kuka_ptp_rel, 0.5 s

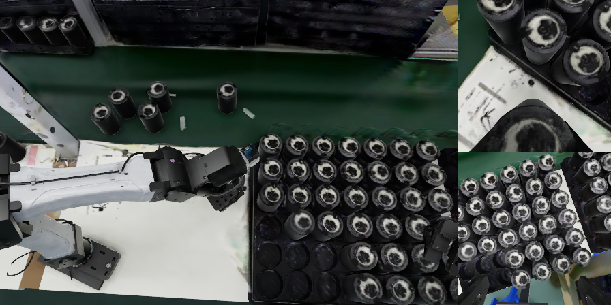R joints -13 75 97 -83 -6 -12, 272 -371 306, 49 0 -87, 1 -100 0, 95. L joints -50 96 72 -38 -7 -15, 279 30 122, 40 -27 -88, -56 -83 1, 60. Camera 70 -52 801, 38 16 -91, 38 -92 0

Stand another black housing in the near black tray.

L: PTP_REL {A1 -12.13, A2 5.57, A3 7.37, A4 -5.53, A5 -6.65, A6 -13.07}
L: GRIP(19.3)
